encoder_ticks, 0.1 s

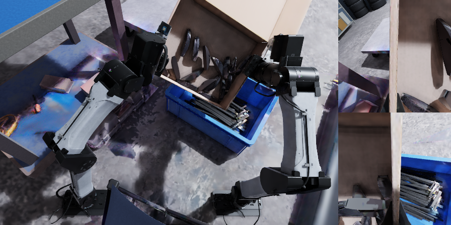R joints -1 87 113 -67 -3 27, 383 -303 384, 75 6 -65, -26 -89 -38, 5. L joints -46 110 138 -56 -36 7, 410 29 435, 92 -11 -38, -26 -88 -39, 7. Camera -92 -16 884, 51 -1 -86, 0 -100 1
2042,3039,3335,1285,2011,2352,5,1523,3300,3619,1415,1642,2132,7

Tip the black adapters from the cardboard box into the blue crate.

2004,3026,3255,1515,1963,2353,0,1528,3345,3618,1629,1650,2260,0
